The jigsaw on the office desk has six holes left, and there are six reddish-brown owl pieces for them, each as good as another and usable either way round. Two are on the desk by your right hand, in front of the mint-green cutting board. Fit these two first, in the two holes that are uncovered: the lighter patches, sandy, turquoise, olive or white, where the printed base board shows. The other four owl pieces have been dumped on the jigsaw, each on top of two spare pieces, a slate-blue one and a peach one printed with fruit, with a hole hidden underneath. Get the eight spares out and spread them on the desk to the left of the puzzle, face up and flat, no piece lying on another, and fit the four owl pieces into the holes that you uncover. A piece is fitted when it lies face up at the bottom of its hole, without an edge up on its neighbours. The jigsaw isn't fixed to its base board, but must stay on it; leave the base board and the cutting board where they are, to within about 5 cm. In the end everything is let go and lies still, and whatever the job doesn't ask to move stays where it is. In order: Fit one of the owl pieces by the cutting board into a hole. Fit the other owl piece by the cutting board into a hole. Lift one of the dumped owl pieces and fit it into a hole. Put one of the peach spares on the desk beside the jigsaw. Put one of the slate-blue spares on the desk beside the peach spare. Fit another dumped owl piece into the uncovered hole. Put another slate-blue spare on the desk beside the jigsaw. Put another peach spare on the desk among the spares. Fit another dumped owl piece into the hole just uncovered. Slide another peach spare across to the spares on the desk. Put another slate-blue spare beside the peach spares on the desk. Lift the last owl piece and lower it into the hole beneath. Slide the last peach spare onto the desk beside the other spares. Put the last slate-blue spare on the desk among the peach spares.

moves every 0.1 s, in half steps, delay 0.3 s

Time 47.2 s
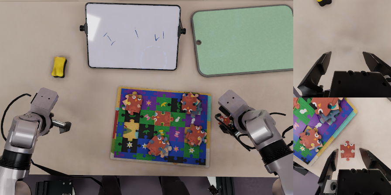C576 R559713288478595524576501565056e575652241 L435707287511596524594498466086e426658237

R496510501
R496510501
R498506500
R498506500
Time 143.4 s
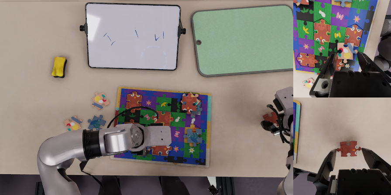C576 R592707288489595530595501531067e575648240 L499710268526596497503497400053e449656259

L449496503504528499500
L448494505504526499500
L448494505504526499500
L446494506504524499500
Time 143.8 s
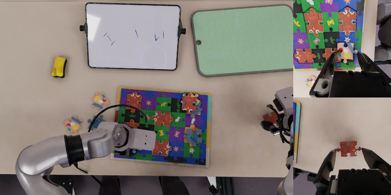C576 R592707288489595530595501531067e575648240 L489711266527596492485496401053e440652254

L444496506504522499500
L442498507504520499500
L442500506502520498500
L442498506502518498500
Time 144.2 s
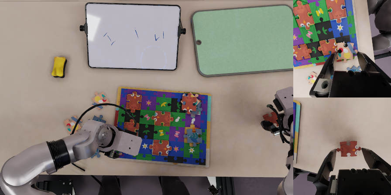C576 R592707288489595530595501531067e575648240 L479710265526596488470496405053e434649249

L440498505502518500500
L438498507504516501500
L438500507504514501500
L436500504504512501500
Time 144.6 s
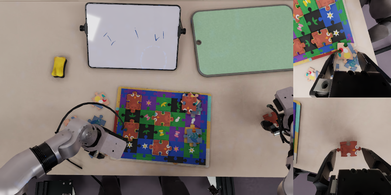C576 R592707288489595530595501531067e575648240 L470711264525595484458496409053e430648243

L436500504502512500500
L436498504502510500500
L434498504504510501500
L434498504504508501500
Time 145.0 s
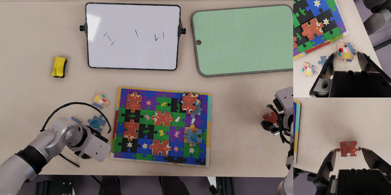C576 R592707288489595530595501531067e575648240 L460711263524595482449497414053e427648239

L432500504504506501500
L436498504502504500500
L450498505
L458498505502500502500
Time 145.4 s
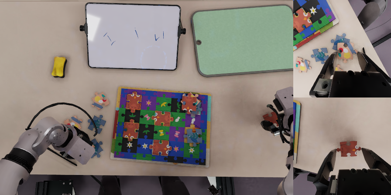C576 R592707288489595530595501531067e575648240 L450711263523595480442497419053e426648237

L463500503
L461500503502500502500
L463500503
L473498505
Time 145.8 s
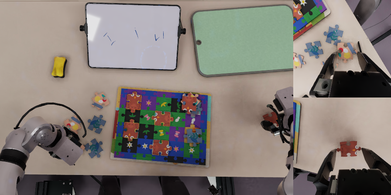C576 R592707288489595530595501531067e575648240 L443712263522595479439497421053e426648237

L481504505
L487510504502494502500
L489514504502494502500
L489512506504494503500
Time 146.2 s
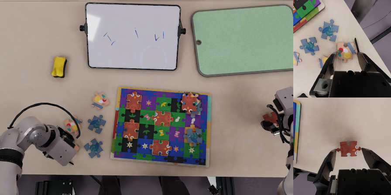C576 R592707288489595530595501531067e575648240 L439712262522595479437497422053e426649237

L489510506504494503500
L487506506504494503500
L487502506502494502500
L487500506502494502500
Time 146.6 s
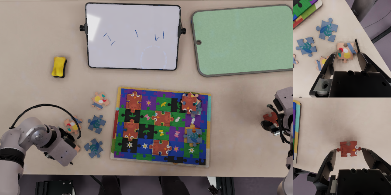C576 R592707288489595530595501531067e575648240 L439714262522595478437497422053e426650238

L489500506
L489498504502494500500
L489498504
L493498505
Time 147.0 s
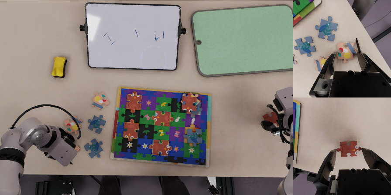C576 R592707288489595530595501531067e575648240 L439715262521595479437497422053e426651238

L497496506
L499498504
hold
hold
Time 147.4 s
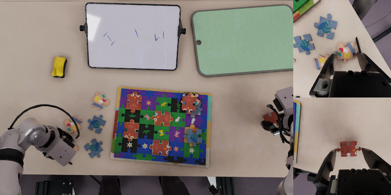C576 R592707288489595530595501531067e575648240 L438715263521596480439497421053e426651238

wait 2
L498500500500500500514
L500500500500500500510
L500500500500500500506
hold
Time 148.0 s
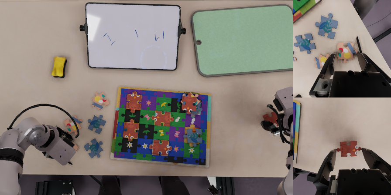C576 R592707288489595530595501531067e575648240 L438715263522596480439497421054e426651238

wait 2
L500482500
L500466500
L542446504500494500500
L582438507500486500500
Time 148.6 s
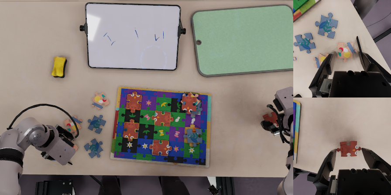C576 R592707288489595530595501531067e575648240 L437715263522596480439497420062e426650237

L601450506500482500500
L595468503498482500500
L577482502498486500500
L576490506500486500500
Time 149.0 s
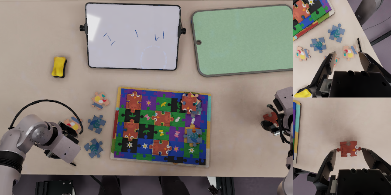C576 R592707288489595530595501531067e575648240 L445706264522596483444498417062e426646235

L582498509500484500500
L575502510500486500500
L573502510502486500500
L577502510502484500500
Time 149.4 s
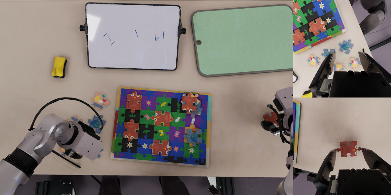C576 R592707288489595530595501531067e575648240 L459703265524596483452497413062e427644237

L572502509502486500500
L572502509502484500500
L575502512504484501500
L573500510504486501500
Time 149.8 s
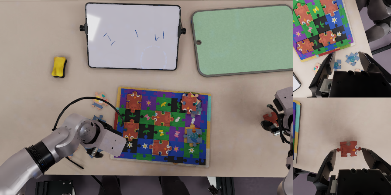C576 R592707288489595530595501531067e575648240 L473704266525596485459496409062e431645245

L571500511504484503500
L575500514504484501500e555524543
L570498515504484501500e554526538
L570498519506482499500
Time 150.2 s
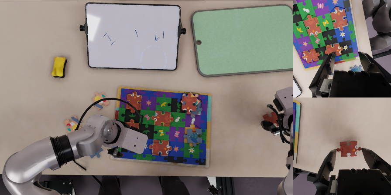C576 R592707288489595530595501531067e575648240 L486705266526596487468496406062e438648253

L574498520506482501500
L570500515504484501500
L568500517504482501500
L574500520504482499500
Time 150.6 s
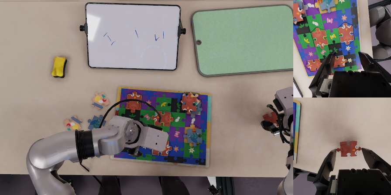C576 R592707288489595530595501531067e575648240 L499706267526596489475496403062e448652259

L570500517504484499500
L570500519504482499500
L570500519504482499500
L568502517504484499500
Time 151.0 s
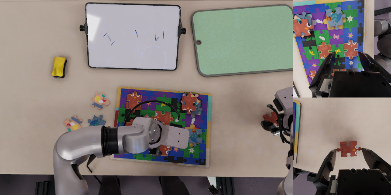C576 R592707288489595530595501531067e575648240 L513707268527596492483496401062e461656263

L544498516504488499500
L536498517506492499500
L534498514506494499500
L539498511506494499500
